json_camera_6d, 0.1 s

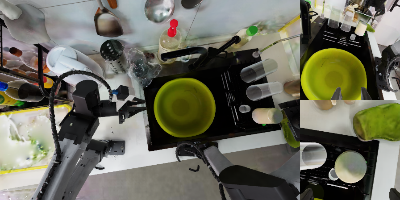R 537 65 510, 47 -3 88, 32 94 -14, 92. L -26 19 481, 96 -7 26, 18 88 -44, 25. Camera 873, -2 -13 -99
{"right": {"position": [0.537, 0.065, 0.510], "rotation": [0.822, -0.346, -0.452, 0.319, 0.938, -0.137], "gripper": 0.092}, "left": {"position": [-0.026, 0.019, 0.481], "rotation": [0.198, -0.470, -0.860, 0.182, 0.880, -0.439], "gripper": 0.025}}

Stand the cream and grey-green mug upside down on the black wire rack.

{"right": {"position": [0.531, 0.068, 0.506], "rotation": [0.829, -0.348, -0.438, 0.321, 0.937, -0.137], "gripper": 0.093}, "left": {"position": [-0.026, 0.019, 0.482], "rotation": [0.198, -0.470, -0.860, 0.184, 0.880, -0.438], "gripper": 0.024}}
